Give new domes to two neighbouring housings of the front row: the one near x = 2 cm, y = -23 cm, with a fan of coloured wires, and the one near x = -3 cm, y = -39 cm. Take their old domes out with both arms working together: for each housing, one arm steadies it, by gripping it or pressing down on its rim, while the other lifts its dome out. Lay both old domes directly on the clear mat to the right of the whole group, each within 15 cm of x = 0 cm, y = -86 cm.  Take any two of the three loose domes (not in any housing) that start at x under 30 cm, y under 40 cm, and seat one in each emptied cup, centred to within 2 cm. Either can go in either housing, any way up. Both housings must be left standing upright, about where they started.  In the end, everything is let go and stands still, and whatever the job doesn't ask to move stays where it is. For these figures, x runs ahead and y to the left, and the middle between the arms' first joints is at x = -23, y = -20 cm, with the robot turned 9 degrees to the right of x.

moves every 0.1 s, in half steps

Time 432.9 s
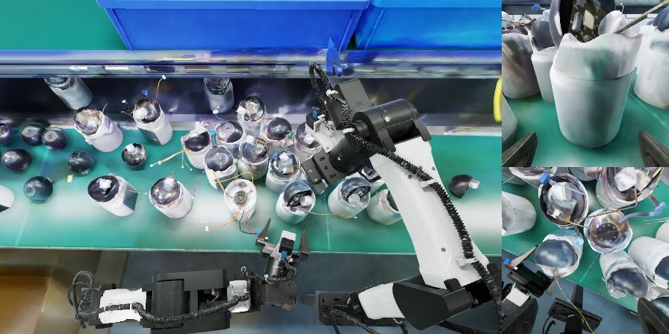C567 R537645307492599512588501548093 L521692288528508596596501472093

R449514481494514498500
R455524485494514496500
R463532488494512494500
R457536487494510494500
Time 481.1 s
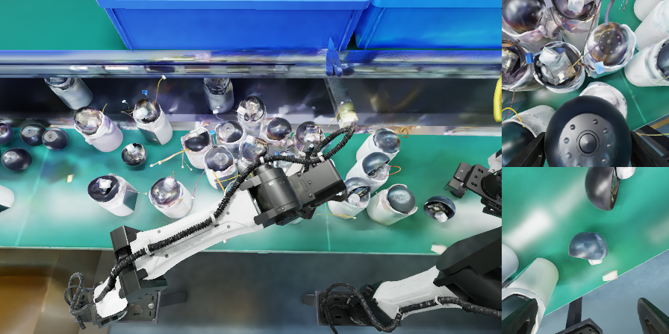C567 R627666300504600506581501441093 L521655301521588543590500457073

L538498502512504495500
L528494502510502495500
L518492505510500495500
L512486507510500493500
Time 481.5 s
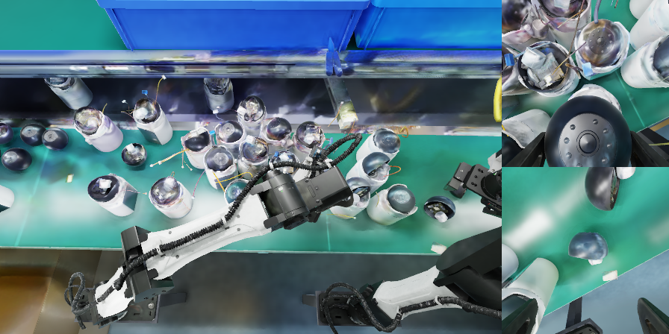C567 R627666300504600506581501441093 L524658301522587544590500456073

L508490506510500495500
L504496504508500497500
L504490502510500495500
L504488502510500495500
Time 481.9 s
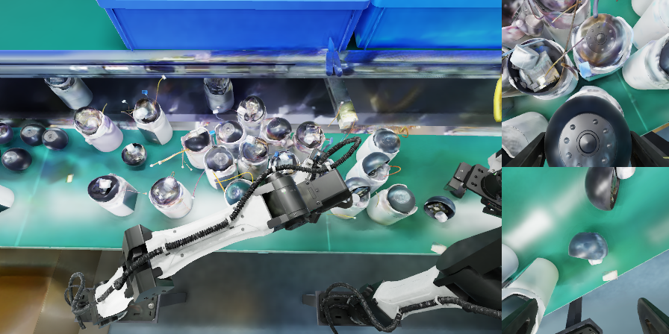C567 R627666300504600506581501441093 L525663301520588544590501456073

L502480502510500495500
L504464502511500491500
L502458502511500491500
L500460500510500493500
